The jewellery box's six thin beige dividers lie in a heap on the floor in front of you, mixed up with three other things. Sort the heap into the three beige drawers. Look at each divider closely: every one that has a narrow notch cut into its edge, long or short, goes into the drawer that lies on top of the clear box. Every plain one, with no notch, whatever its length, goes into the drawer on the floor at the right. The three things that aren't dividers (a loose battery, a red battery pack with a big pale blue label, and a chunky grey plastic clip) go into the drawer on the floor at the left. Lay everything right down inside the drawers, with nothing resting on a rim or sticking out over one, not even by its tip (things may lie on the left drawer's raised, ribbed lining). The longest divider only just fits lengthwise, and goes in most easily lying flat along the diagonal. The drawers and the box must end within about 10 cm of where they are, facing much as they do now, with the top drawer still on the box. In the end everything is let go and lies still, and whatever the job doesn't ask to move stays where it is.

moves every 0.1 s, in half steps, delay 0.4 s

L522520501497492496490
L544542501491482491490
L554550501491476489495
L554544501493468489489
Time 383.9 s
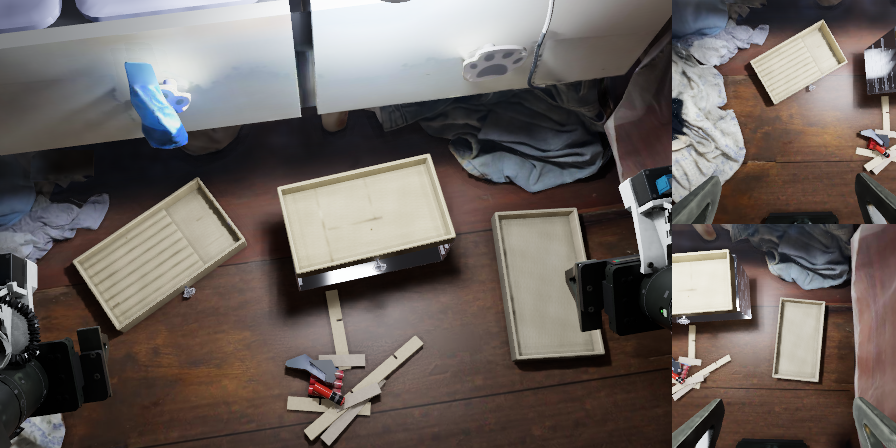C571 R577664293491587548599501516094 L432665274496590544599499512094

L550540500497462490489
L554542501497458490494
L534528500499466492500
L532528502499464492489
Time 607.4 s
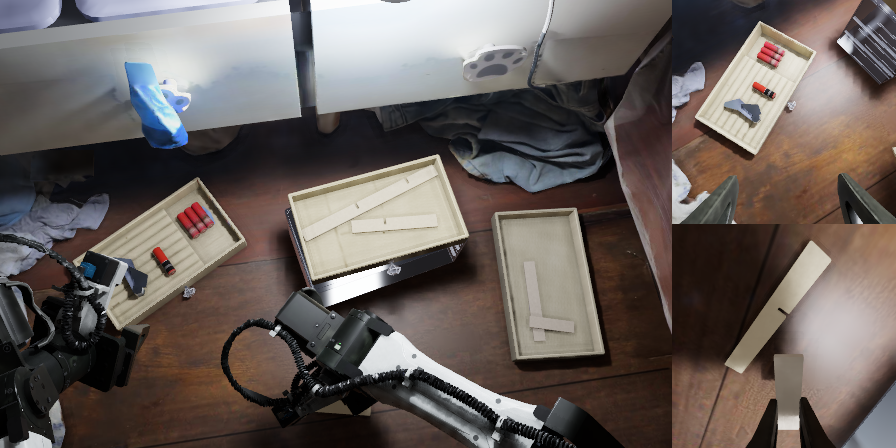C571 R510731274500600499445501583016 L437695287521583551592500461070

R525492509498508500500
R550482518498516500500
R552482518498516500500
R569492516496518500500
R579508512494516497500
R591516513493518495500
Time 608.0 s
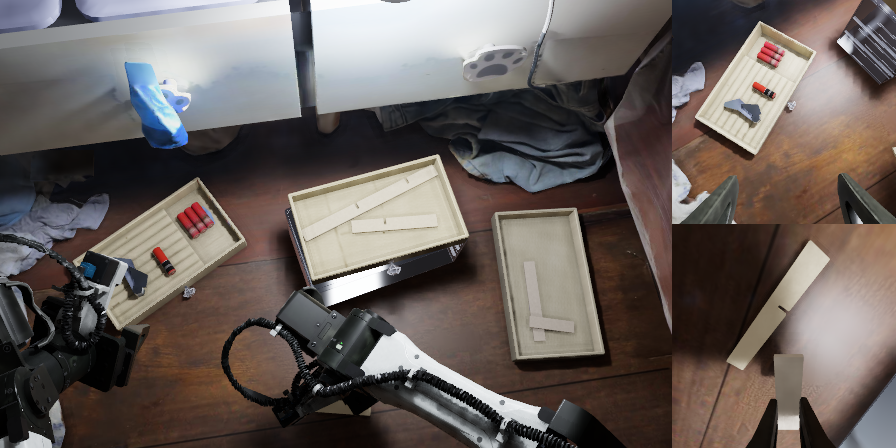C571 R511729275500600499446500584016 L437695287521583551592500461070

R592512519494518497500
R588510519496516500500
R587510517496514500500
R585510516494514499500
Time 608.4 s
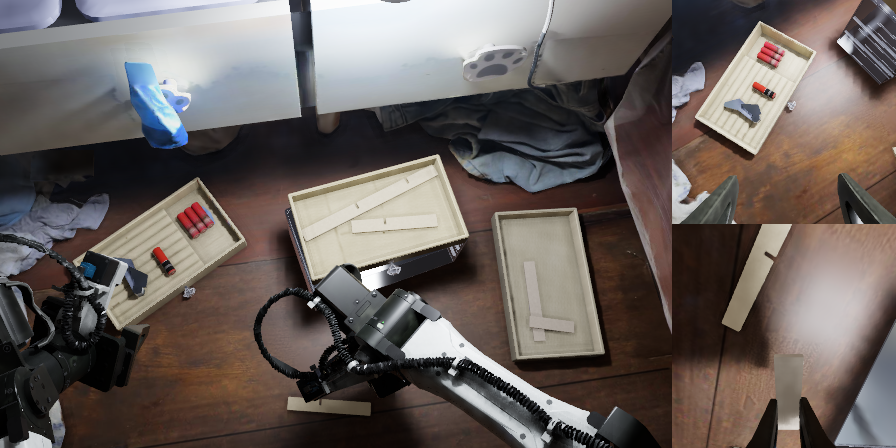C571 R521726280498600501456499590016 L437695287521583551592500461070

R584510518494514501500
R583512516494514501500
R585514514494514501500
R583512512494514501500
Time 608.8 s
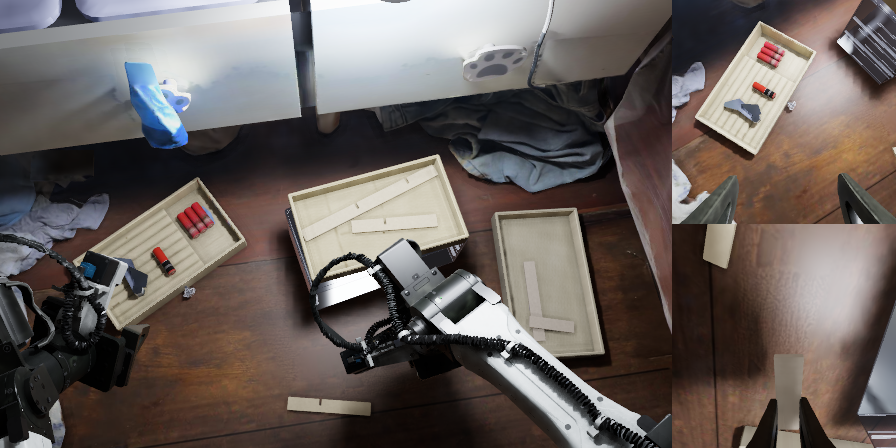C571 R535725285499600501468499595016 L437695287521583551592500461070

R581512512494514501500
R579512512494514501500
R579512512492512501500
R577510513492512503500
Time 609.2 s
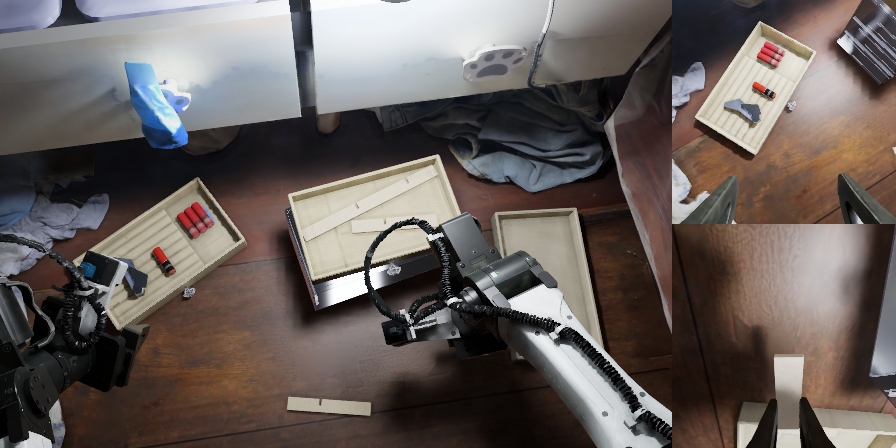C571 R549724290498600501480498598016 L437695287521583551592500461070

R576510517494512503500
R576510523494514503500
R573514525494514503500
R572534525491514505500
